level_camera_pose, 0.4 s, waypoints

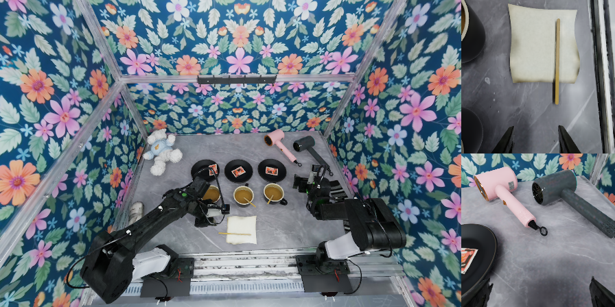R 379 796 503, 8 41 91, 99 3 -10, 96. L -63 781 286, 49 87 -1, -3 1 -100, 40. Camera 876, 0 77 64, 100 0 0
R595699376508541591599503490096 L484695322549587499497501400040

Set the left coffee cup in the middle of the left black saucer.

L458691350520598504524499403050
